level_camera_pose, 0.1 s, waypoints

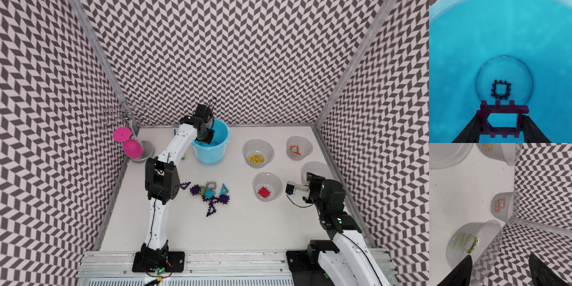R 392 736 381, 7 49 87, 2 -87 48, 63. L -52 729 617, 15 88 45, 95 1 -33, 47. Camera 892, -1 78 63, 100 1 0
R598684345507549587502413548063 L487682404515588545595501467047

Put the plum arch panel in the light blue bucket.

R598683345508547588503412547064 L488681406517586548594500467032
